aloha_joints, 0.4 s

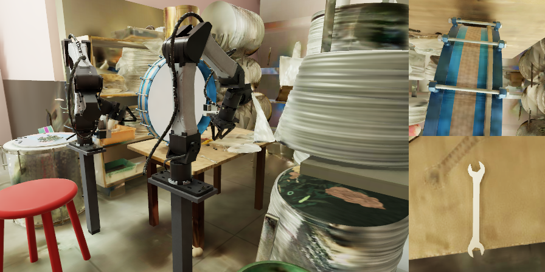R joints 2 89 59 -56 -24 -79, 270 -233 102, 5 41 -91, 99 -14 0, 32. L joints -108 94 61 -82 -58 60, 71 68 167, 87 -6 -48, 5 100 -3, 93. Camera -487 -828 325, 73 64 -22, 66 -75 0
[-1.889, 1.635, 1.066, -1.430, -1.014, 1.042, 1.00, 0.028, 1.548, 1.030, -0.983, -0.423, -1.384, 0.35]

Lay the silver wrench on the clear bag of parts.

[-1.843, 1.674, 1.132, -1.469, -1.058, 1.152, 1.00, 0.028, 1.548, 1.030, -0.984, -0.423, -1.384, 0.34]
